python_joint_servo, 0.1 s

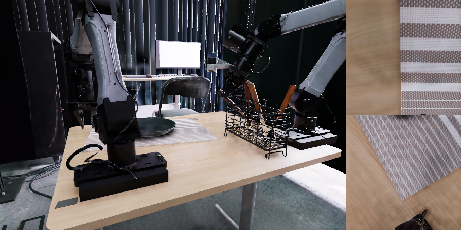R joints 54 65 50 -46 -10 9, 138 -69 156, 14 49 -86, 76 -61 -23, 15. L joints 12 108 72 -55 0 20, 326 382 44, -2 0 -100, -15 -99 0, 31. Camera -423 365 249, 89 -38 -24, -39 -92 0
right.servo_j([0.950, 1.130, 0.864, -0.801, -0.170, 0.156])
right.gripper.move(0.015)
left.servo_j([0.208, 1.891, 1.259, -0.953, -0.008, 0.357])
left.gripper.move(0.031)

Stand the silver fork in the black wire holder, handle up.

right.servo_j([0.899, 1.036, 0.833, -0.767, -0.243, 0.106])
right.gripper.move(0.000)
left.gripper.move(0.032)
